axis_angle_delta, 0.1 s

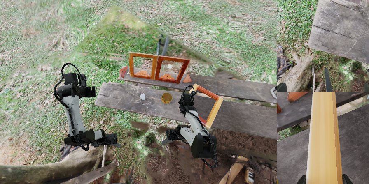R 253 -406 119, 56 -49 -67, -67 -75 -1, 41. L 276 356 320, 46 -1 -89, 1 -100 1, 94. Camera -132 15 1005, 49 -1 -87, -6 -100 -2

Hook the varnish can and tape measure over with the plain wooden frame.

right position: -2.4 -4.4 -2.5; rotation: -0.21 0.96 -0.19 5.8; gripper: 0.0
left position: 0.0 0.0 0.0
